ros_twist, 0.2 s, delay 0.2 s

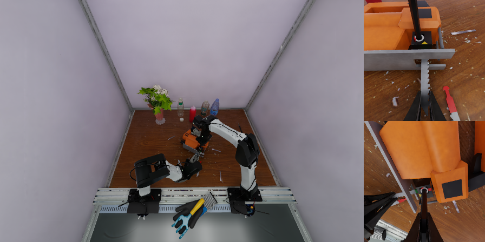R 302 -67 116, -5 2 -100, 68 -73 -5, 9. L 218 -22 34, 71 -41 -57, -50 -87 0, 11. Camera -116 87 895, 63 -1 -78, -1 -100 1

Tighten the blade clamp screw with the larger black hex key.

right_twist: {linear: {x: -0.002, y: 0.009, z: -0.002}, angular: {x: -0.05, y: -0.02, z: -1.53}}
right_gripper: {position: 0.000}
left_twist: {linear: {x: 0.000, y: 0.000, z: 0.000}, angular: {x: 0.00, y: 0.00, z: 0.00}}
left_gripper: {position: 0.000}
